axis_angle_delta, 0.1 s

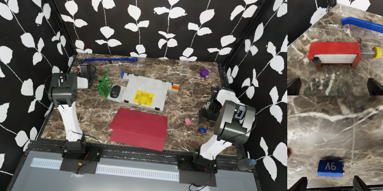R 214 -359 54, -23 5 -97, -16 -99 -1, 65. L 512 427 43, 70 45 -55, 54 -84 -1, 94. Camera -175 -28 909, 54 4 -84, 9 -100 2

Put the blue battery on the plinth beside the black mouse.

right position: -0.7 -0.1 0.1; rotation: -0.07 0.89 -0.45 1.6; gripper: 6.6
left position: 0.0 0.0 0.0; gripper: 9.4
